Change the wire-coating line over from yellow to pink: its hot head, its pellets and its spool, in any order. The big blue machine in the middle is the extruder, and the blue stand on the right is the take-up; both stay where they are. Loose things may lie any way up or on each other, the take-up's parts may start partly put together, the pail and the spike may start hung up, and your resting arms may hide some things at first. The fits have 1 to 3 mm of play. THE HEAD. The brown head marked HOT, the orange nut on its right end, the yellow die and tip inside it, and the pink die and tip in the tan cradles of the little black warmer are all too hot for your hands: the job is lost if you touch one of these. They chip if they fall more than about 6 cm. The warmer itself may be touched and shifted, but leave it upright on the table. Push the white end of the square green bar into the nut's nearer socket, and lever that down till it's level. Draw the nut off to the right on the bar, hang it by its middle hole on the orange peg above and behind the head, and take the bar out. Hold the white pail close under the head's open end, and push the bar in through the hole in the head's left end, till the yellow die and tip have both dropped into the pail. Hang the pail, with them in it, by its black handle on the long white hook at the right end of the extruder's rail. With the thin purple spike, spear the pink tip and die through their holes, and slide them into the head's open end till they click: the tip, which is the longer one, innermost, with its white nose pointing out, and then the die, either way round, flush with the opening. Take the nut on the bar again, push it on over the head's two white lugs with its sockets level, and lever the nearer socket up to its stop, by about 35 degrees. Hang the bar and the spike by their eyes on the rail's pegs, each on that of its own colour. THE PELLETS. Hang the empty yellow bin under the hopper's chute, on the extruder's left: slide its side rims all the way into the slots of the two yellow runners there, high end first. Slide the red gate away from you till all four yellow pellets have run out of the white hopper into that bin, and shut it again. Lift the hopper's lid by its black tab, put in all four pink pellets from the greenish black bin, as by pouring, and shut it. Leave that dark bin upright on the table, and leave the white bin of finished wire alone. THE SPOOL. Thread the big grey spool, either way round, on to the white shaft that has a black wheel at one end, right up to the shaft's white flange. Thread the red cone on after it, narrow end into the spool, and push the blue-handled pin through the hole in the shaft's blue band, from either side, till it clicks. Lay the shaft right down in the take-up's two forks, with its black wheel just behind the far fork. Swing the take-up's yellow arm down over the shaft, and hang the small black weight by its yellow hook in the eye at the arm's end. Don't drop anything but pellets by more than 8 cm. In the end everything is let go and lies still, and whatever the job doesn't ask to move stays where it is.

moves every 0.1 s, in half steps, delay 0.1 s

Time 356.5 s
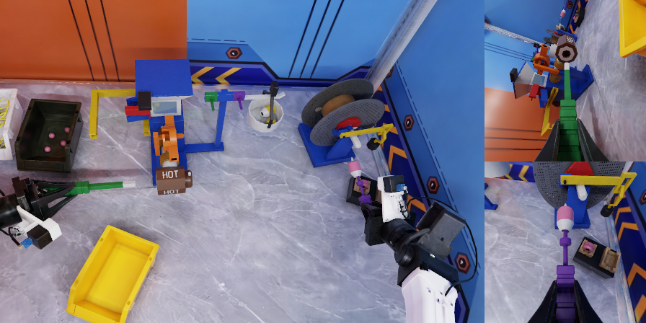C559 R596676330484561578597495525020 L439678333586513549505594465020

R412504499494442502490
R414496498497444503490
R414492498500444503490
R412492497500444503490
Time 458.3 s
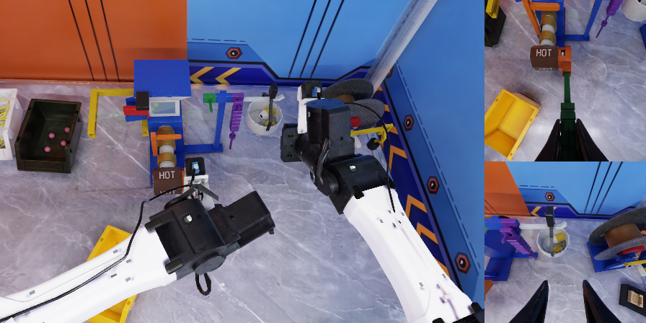C559 R551647358494561579599497510042 L502656312494584554599498514019

L495486512489502502490
L495486512489502502490
L495488512489502502490
L497492508493502504490
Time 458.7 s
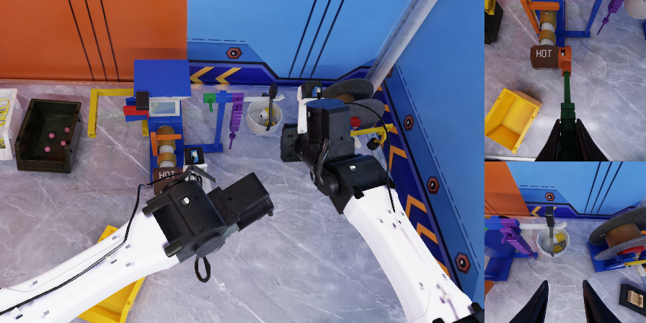C559 R551647358494561579599497510042 L502654313494587549599498515019

L497494505
L495496504
L495496504
L498496504
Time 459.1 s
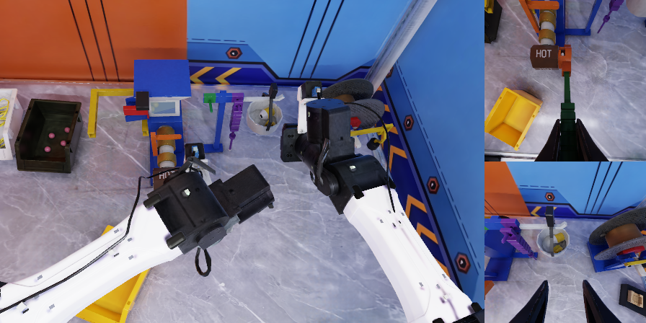C559 R551647358494561579599497510042 L502654313494588548599499515019

L498496504
L498496504
L498496504
L498496504
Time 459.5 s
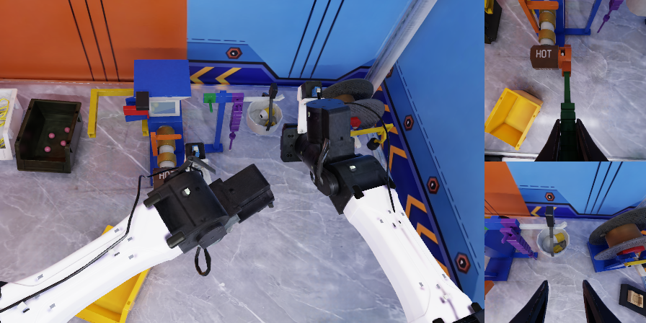C559 R551647358494561579599497510042 L502654313494588547599499514019

L498498504
L503492492504500499490
L507488481
L508484469506502500490
L511478461508502501490
L509474455508500501490
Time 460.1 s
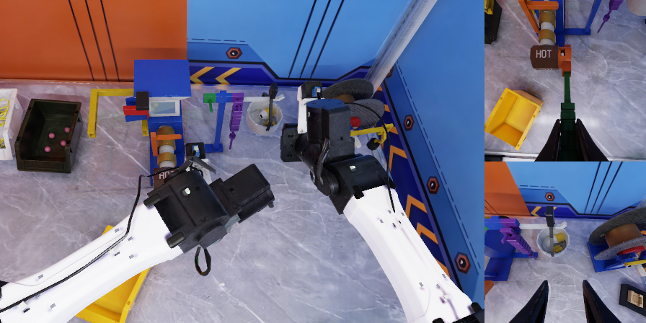C559 R551647358494561579599497510042 L502654313493588548599500514020

L509472450508502501490
L508468448509502498490
L507468447509504498490
L507466444509504498490
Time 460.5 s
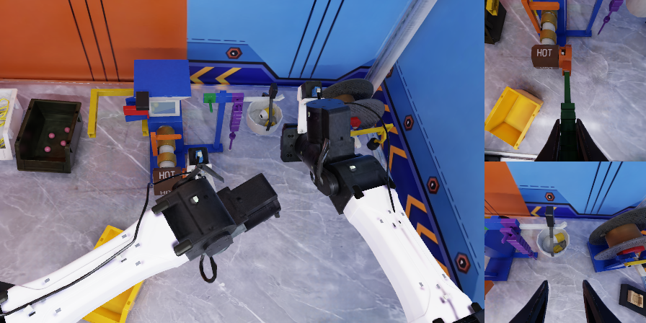C559 R551647358494561579599497510042 L503654312491586551599501516020

L507468441509506498490
L507470441506506495490
L505480456503502492490
L508494467498502491490
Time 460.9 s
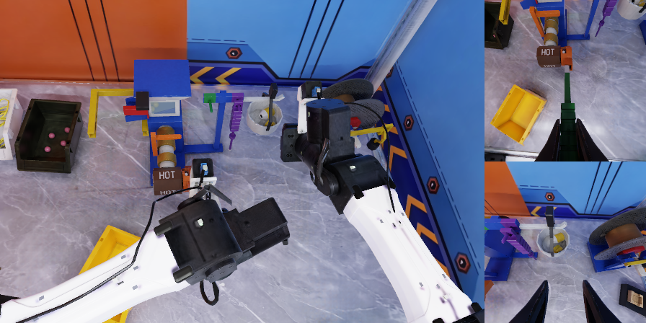C559 R551647358494561579599497510042 L502648306490581558599503514020

L514510470493502492490
L518518471489504494490
L519520470488504492490
L521520469488506492490
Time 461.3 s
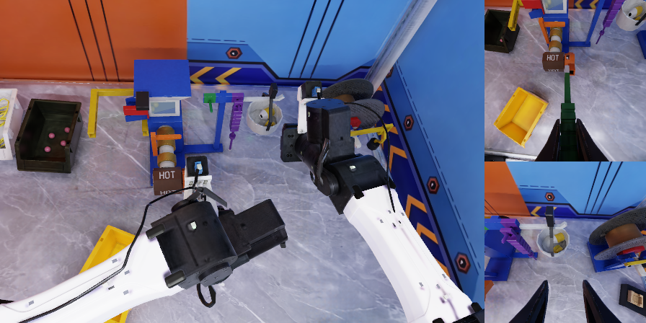C559 R551647358494561579599497510042 L501647307488580559599503516020

L519520470488506492490
L519514476488506492490
L515506484491504489490
L511502491493502492490
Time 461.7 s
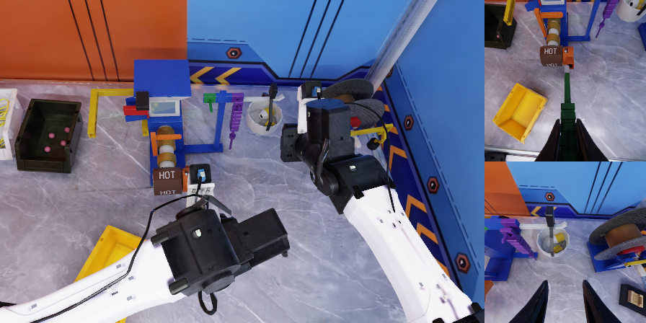C559 R551647358494561579599497510042 L502649304490582557599502514020

L506502495495500494490
L503502497
hold
hold
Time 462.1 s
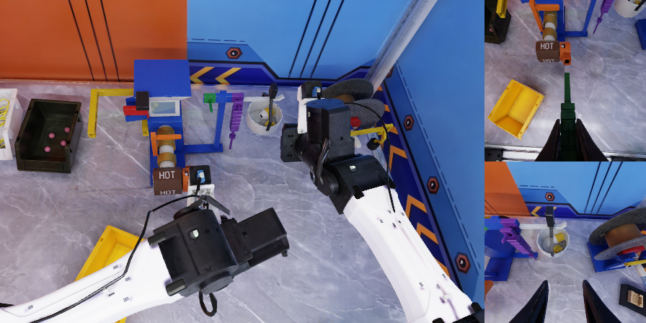C559 R551647358494561579599497510042 L503649303493583555599500514020

hold
hold
L509502498503508497490
L516502491505516496490
L522504486505524493490
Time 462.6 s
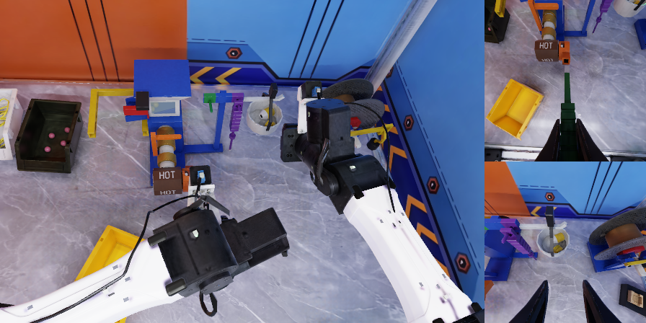C559 R551647358494561579599497510042 L504650303494583555599499513020

L530502482505530493490
L538506480506538489490
L544512478508544488490
L550518478512550487490
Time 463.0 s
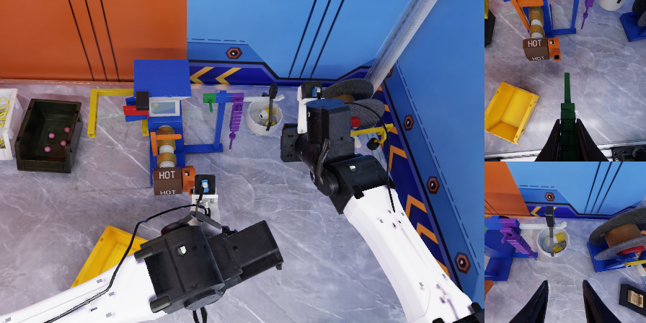C559 R551647358494561579599497510042 L506652299505582556600495498019

L558516484514552483490
L560518496516552481490
L561518506517552480490
L560518511520552480490
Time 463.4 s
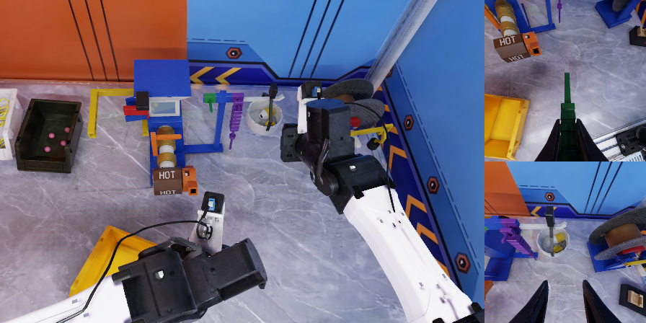C559 R551647358494561579599497510042 L510657295522580556596491474019

L561516516520552480490
L563512517520552477490
L564510513522552476490
L566508506522554473490
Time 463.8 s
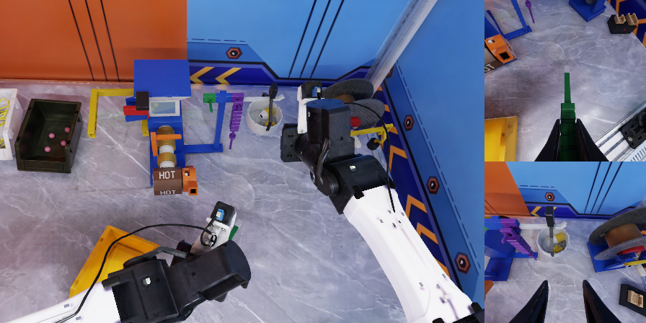C559 R551647358494561579599497510042 L514665296538576553588489453019

L569504504522556473490
L571506505522556473490
L570508508522556473490
L569520506522558473490
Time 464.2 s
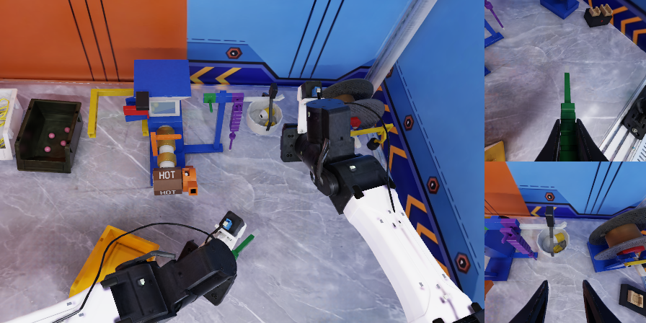C559 R551647358494561579599497510042 L520672296554571545573486434019

L570530508522558476490
L572536507520558477490
L569534504520558477490
L565526502522560473490
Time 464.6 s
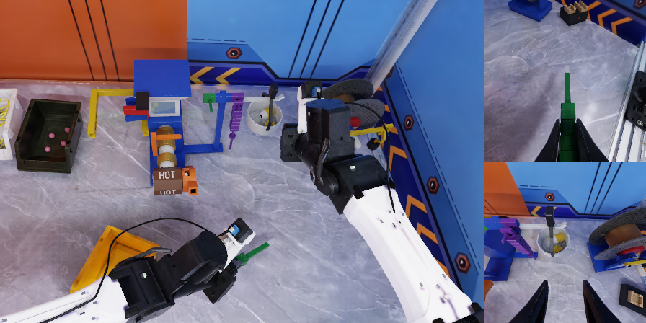C559 R551647358494561579599497510042 L525680297567566533555485418019

L562518502523560472490
L562516502525560471490
L562516499525560471490
L564508500525562468490
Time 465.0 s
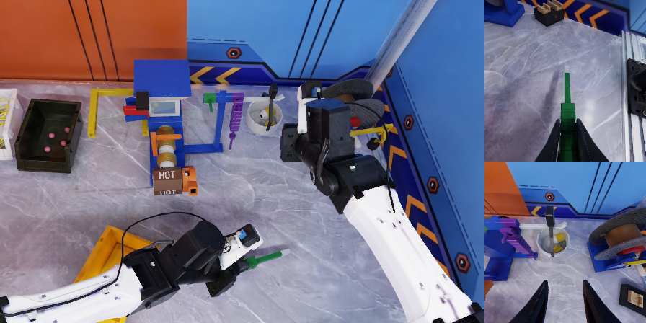C559 R551647358494561579599497510042 L531687298578560519533487407019

L566498503527562466490
L565496502527562466490
L564492500528560465490
L557496493525558468490
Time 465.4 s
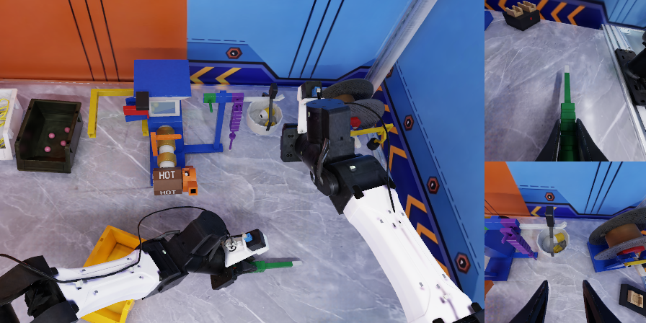C559 R551647358494561579599497510042 L537693299585553503509490401019

L546504489522554470490
L538504489519548476490
L526502488516536478490
L519500489513526481490
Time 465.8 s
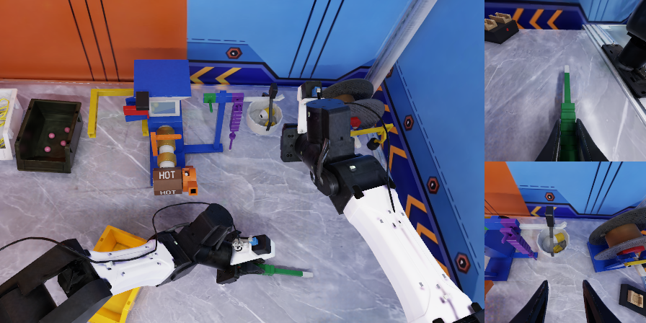C559 R551647358494561579599497510042 L541697298587548489490494401019

L515500490510518484490
L513506494508514485490
L510510494505512488490
L509514492505512488490
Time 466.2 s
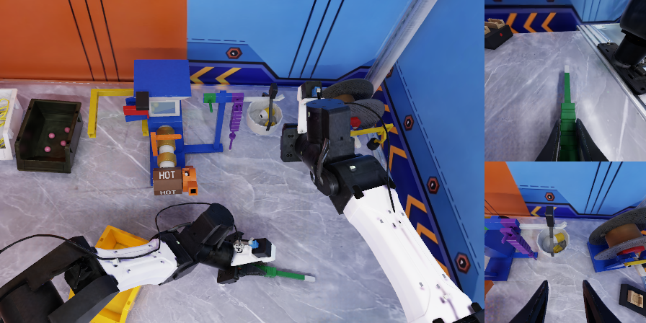C559 R551647358494561579599497510042 L542698298587547487487497401019

L508514491504512489490
L508510491504512489490
L506508489504512489490
L506504489504510489490
